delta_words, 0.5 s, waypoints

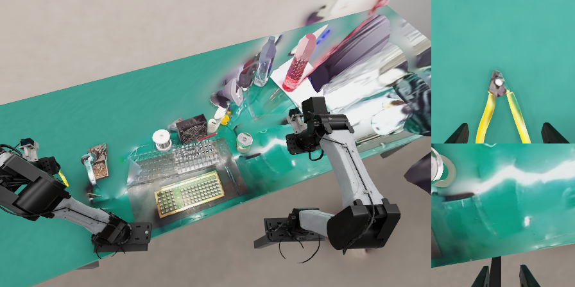R 289 719 369, -3 97 24, 98 -1 18, 30. L -627 835 324, -14 92 36, 93 0 36, 69. Camera 895, 2 88 47, 100 -2 0

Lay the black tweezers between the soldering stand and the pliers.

R left 1 up 1 tipaway 0 open 1 L right 17 up 46 away 2 tipnear 1 tipright 1 open 1
